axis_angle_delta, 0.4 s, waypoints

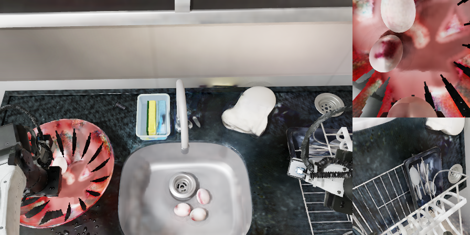R 276 -283 312, 47 -3 -88, 85 -26 46, 56. L 332 342 105, 13 0 -99, 2 -100 0, 39. Camera 77 19 912, 49 0 -87, -2 -100 -1

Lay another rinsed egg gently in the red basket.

right position: -0.1 0.0 0.1; rotation: 0.16 0.25 -0.95 0.1; gripper: 5.6
left position: -0.5 0.3 -0.3; rotation: -0.42 -0.02 0.91 1.1; gripper: 3.4
